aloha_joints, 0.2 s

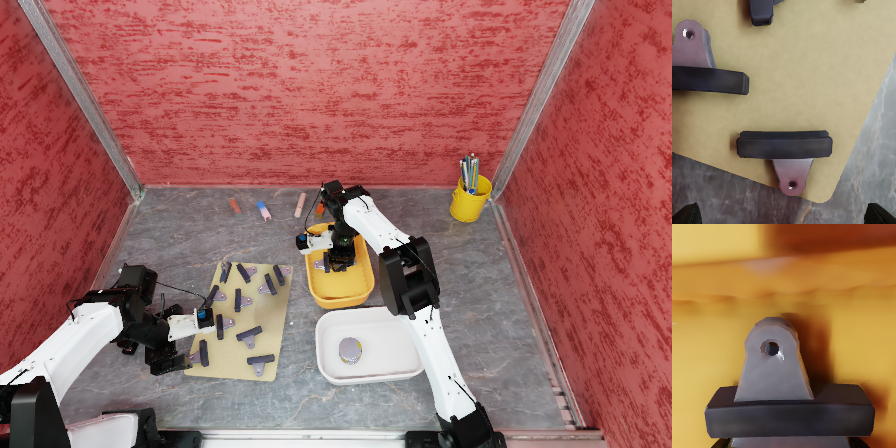R joints 25 149 135 -72 -9 -69, 452 -65 25, -1 16 -99, 100 8 1, 50. L joints 3 70 39 -54 18 75, 192 265 68, 9 -29 -95, -96 -29 0, 79. Camera -128 -62 888, 63 0 -77, 0 -100 0
[0.059, 1.230, 0.682, -0.940, 0.309, 1.312, 0.87, 0.437, 2.597, 2.350, -1.258, -0.155, -1.197, 0.55]

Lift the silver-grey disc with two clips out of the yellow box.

[0.059, 1.230, 0.682, -0.940, 0.309, 1.312, 0.87, 0.438, 2.518, 2.336, -1.263, -0.154, -1.204, 0.44]
